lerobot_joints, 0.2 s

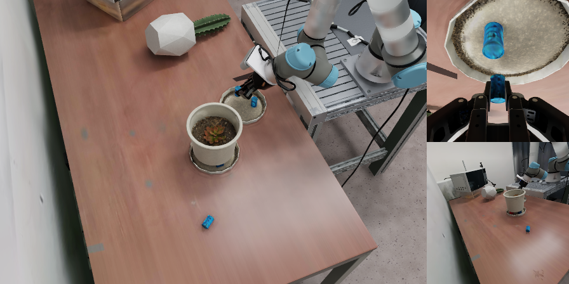R joints -18 -58 143 -207 -107 25, 477 -94 57, 39 -44 -81, 74 67 0, 21. Camera 895 734 1153, -19 -51 -84, -93 36 0
{"j1.pos": -17.8, "j2.pos": -57.7, "j3.pos": 142.6, "j4.pos": -207.0, "j5.pos": -107.0, "j6.pos": 24.9, "grip.pos": 24}

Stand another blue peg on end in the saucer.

{"j1.pos": -18.0, "j2.pos": -55.8, "j3.pos": 142.0, "j4.pos": -208.3, "j5.pos": -106.9, "j6.pos": 24.7, "grip.pos": 0}
